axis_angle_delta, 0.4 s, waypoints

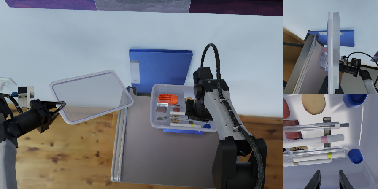R 358 -213 75, 0 0 -100, -20 -98 0, 30. L 340 247 242, 64 -64 -43, 23 -38 90, 9. Camera 52 -23 919, 43 2 -90, 1 -100 -2

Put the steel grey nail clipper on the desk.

right position: 0.3 0.3 0.3; rotation: -0.23 -0.90 -0.38 1.8; gripper: 3.0
left position: -0.3 0.3 1.2; rotation: 0.44 -0.89 0.05 2.5; gripper: 0.0
